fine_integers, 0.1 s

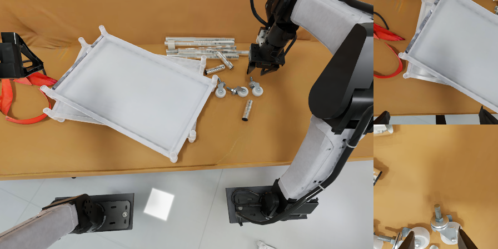R 426 -270 63, 4 0 -100, -15 -99 -1, 42. L 272 295 302, 48 0 -88, 0 -100 0, 92. Camera 50 0 556, 36 -4 -93, -5 -100 2
42561,-27001,6337,-31269,2401,-550,4206,27190,29520,30229,30424,-53,7731,9180

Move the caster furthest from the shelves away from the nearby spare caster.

42723,-26749,5615,-31330,2497,-449,4210,27192,29520,30233,30423,-53,7733,9180
